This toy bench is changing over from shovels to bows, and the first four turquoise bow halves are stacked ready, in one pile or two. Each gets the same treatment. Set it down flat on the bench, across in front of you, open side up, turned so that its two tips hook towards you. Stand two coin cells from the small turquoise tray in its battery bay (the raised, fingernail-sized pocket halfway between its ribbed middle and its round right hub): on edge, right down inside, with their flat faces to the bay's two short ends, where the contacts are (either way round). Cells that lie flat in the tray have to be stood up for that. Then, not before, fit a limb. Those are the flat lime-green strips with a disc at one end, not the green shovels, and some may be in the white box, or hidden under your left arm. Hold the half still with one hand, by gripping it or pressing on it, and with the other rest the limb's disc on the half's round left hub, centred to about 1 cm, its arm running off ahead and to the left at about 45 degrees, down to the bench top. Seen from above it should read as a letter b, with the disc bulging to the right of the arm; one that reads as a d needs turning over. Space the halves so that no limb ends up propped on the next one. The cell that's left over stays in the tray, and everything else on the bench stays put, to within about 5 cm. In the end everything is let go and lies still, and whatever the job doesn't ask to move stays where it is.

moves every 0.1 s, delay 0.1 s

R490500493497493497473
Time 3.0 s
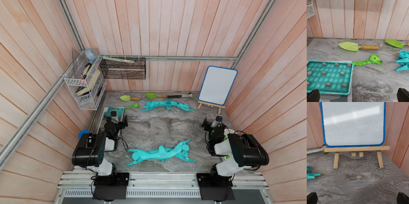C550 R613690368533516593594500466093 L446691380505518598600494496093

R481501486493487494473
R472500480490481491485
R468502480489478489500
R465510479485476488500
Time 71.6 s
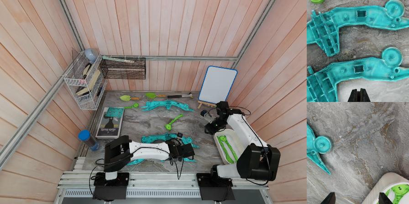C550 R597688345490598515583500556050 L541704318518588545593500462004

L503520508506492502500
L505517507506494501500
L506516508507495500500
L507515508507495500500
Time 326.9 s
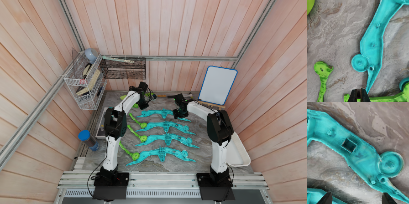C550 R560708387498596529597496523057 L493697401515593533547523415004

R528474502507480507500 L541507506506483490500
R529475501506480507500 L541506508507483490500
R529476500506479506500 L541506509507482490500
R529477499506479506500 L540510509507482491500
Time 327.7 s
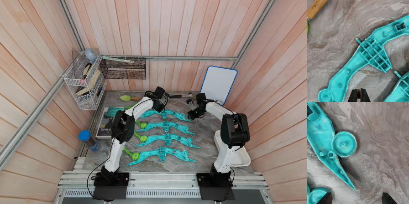C550 R585705385484595528585499552057 L522696398523586546571517432004

R503481495504488505500 L541528512505482492500
R494482496503492505500 L541524513506482492500
R490482496503495505500 L543521513506482491500
R491481497503497505500 L540521513506483492500
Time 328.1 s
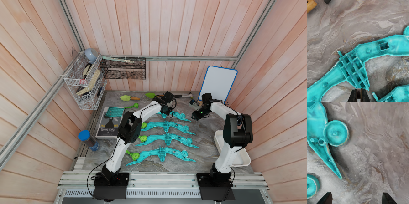C550 R588705385482594527581499558057 L537700397524583551581512442004

R492481498503498505500 L535522512505484493500
R493484498503498505500 L526522512505486495500
R495490499502499503500 L516527511504488497500
R498496500 L509530512503490498500
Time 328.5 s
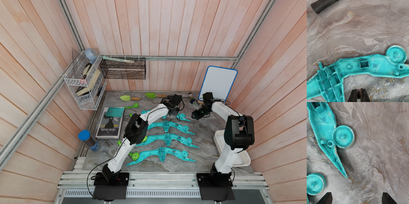C550 R587700384477593530580500560057 L548701396524579556587508451004

L506532512503492499500
L506531512503493500500
L506529510503494500500
L506527509503495500500
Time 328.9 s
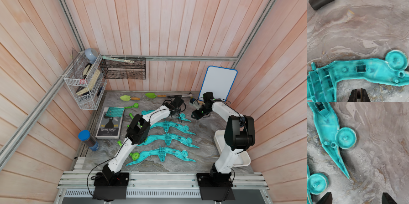C550 R586700384477593530580501560057 L549705397523579557589506456004

L506526509503496500500
L505526509503496500500
L504528509502496501500
L503526508502497501500
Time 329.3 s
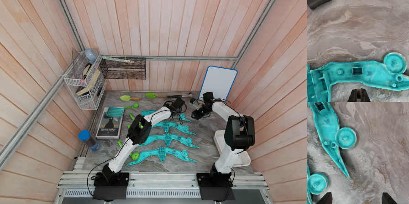C550 R586700384477593530580501560058 L551707397523578558590505457004

L502524508502497502500
L500521508502497502500
L500520508502497502500
L500521507502498502500
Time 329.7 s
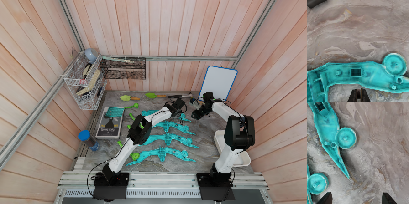C550 R586700384477593530580501560058 L551708397523578559591505458004

L500522507502498502500
L499520505501498502500
L498513503
L499504502
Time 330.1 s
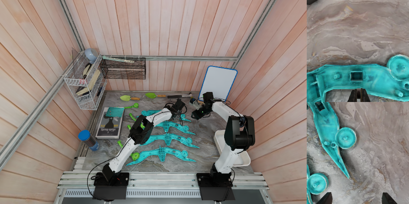C550 R586700384477593530580501560058 L551713399520578560591507460004

L500498501
hold
hold
hold
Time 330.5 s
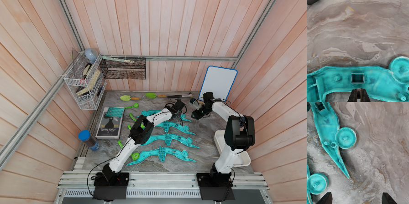C550 R586700384477593530580501560058 L551713399520577561591507460004

hold
L500502503
L501504506
L502504507
L501505508
L500506507
L500506508
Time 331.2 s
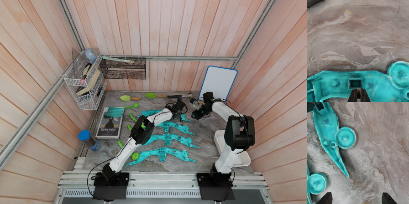C550 R586700384477593530580501560058 L553713401521576561592507460004

L500505505
L498507503
L497508502
L497507502
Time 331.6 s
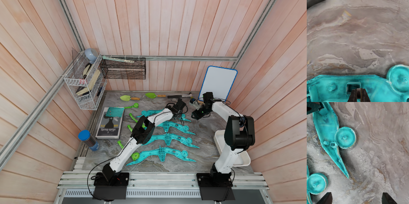C550 R586700384477593530580501560058 L554714402521576561592507460004

L497506502
L497505502
L497504502
L497504502
L497503502
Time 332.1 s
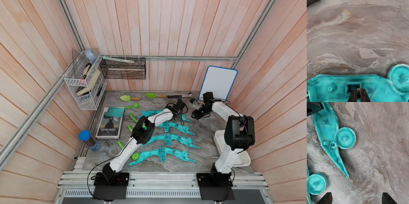C550 R586700384477593530580500560058 L554715402521576561592507460004

L498502502
hold
hold
hold
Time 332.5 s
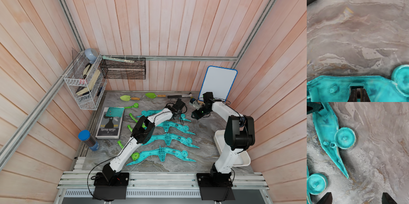C550 R586700384477593530580500560058 L553716403520577560591507460004

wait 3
L501500499
L502500499
L503500498
L504500498
L503500498
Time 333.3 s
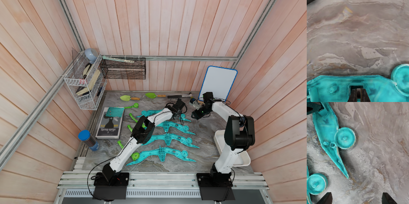C550 R586700384477593530580500560058 L553716402521577560591507460004

L502501499
L501501499
L501502499
L501502499
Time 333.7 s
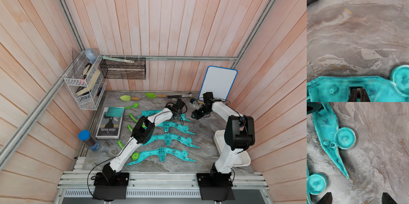C550 R586700384477593530580500560058 L553715403521577560591507460004

hold
hold
hold
hold
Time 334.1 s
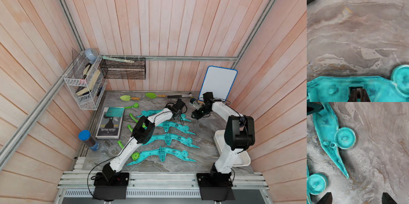C550 R586700384477593530580500560058 L553716403521577560591507460004

hold
L500499500501500500517
L500499499501500500517
L500499499501500500510
hold
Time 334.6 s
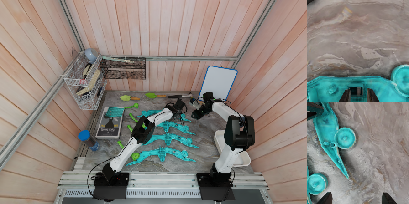C550 R586700384477593530580500560058 L553716402521577560591507460020

hold
L499498501
L500496501
L500496501
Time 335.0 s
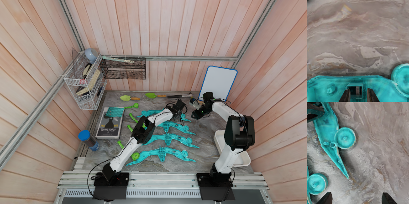C550 R586700384477593530580500560058 L554717402520577560591507460020

L499482500
L499468500
L485465502498503504500
L471464506498505507500
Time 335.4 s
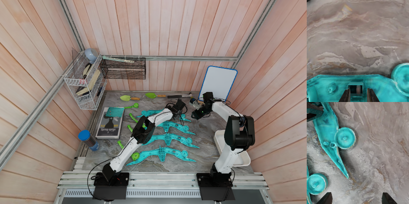C550 R586700384477593530580500560058 L553714402520578560591508459020

L460470506497508510500
L452472508496509511500
L450474508495510512500
L453477505495511512500
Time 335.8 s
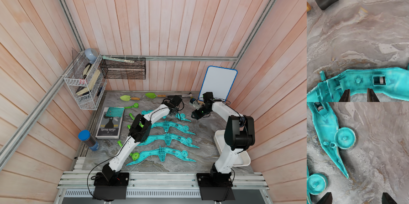C550 R586700384477593530580500560058 L541709406514581557588517455020

L456480502494513512500
L457480500494514512500
L457479500494513512500
L455478501494513512500
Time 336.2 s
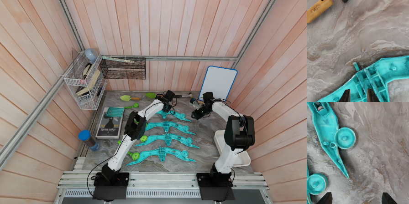C550 R586700384477593530580500560058 L529706408509584553581525447020

L454477501494513512500
L456475502494513511500
L456472502495513510500
L456470501495514510500
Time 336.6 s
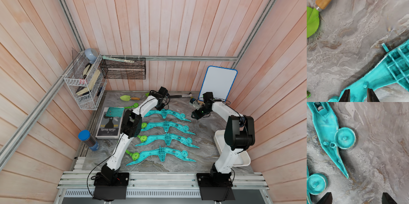C550 R586700384477593530580500560058 L512704411501588547571532437020

L458473499495513509500
L457474498495514509500
L456475496494514509500
L458475495494514508500
